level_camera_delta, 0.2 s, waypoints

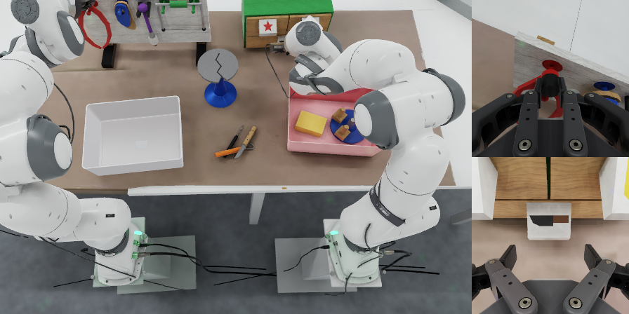R 189 1036 863, -3 84 54, 100 0 5, 88. L -493 822 866, 0 68 73, 92 -28 26, 24. Camera 1110, -1 92 38, 100 1 0

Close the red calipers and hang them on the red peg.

R500500500499499500499 L500504513502501501476
